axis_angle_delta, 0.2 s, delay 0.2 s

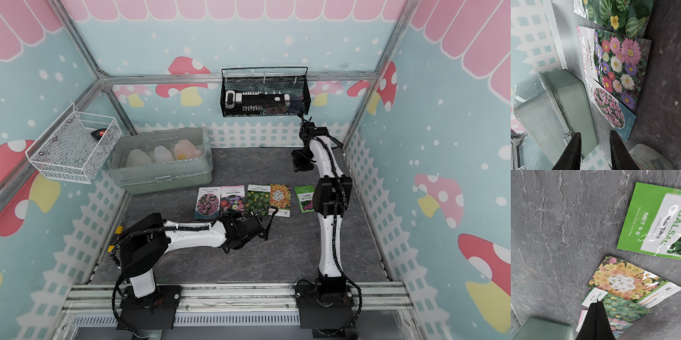R 488 -252 125, 10 19 -98, -95 -26 -15, 0. L 283 42 98, 81 24 -53, -55 3 -83, 27. Camera -119 -58 889, 62 -1 -78, -1 -100 0

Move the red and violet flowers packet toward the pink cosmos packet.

right position: 0.0 0.0 0.0
left position: 0.0 -0.2 1.0; rotation: -0.55 -0.84 0.00 1.8; gripper: 2.8
